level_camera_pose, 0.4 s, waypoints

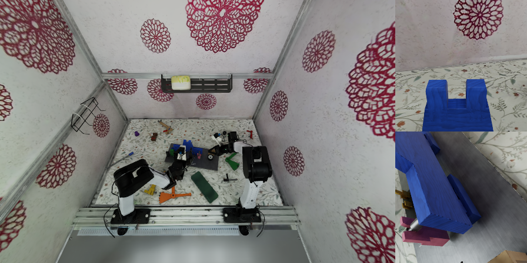R 85 807 491, -84 52 15, 49 61 62, 0. L -76 737 466, 18 2 98, 98 2 -18, 61. Camera 887, 0 77 64, 100 0 0
R521702373416552515549561562000 L481684366518502598598502482061

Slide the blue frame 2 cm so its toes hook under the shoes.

R516705374415551516548561563000 L481682367517501599599501483060
